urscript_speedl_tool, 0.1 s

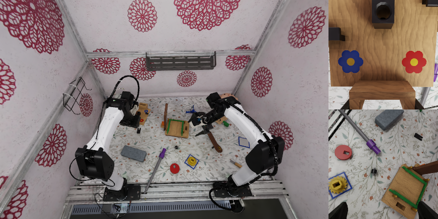R 157 653 410, -67 74 -9, -38 -24 89, 81. L -190 671 448, 7 97 23, 97 -1 -25, 54. Camera 891, -1 77 64, 100 1 0

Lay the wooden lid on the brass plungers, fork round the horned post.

speedl(in_tool([0.004, -0.003, -0.002, 0.00, 0.00, 0.00]), a=5) # right
rq_move(44) # right
speedl(in_tool([-0.036, 0.107, 0.002, -0.13, 0.19, 0.65]), a=5) # left
rq_move(221) # left
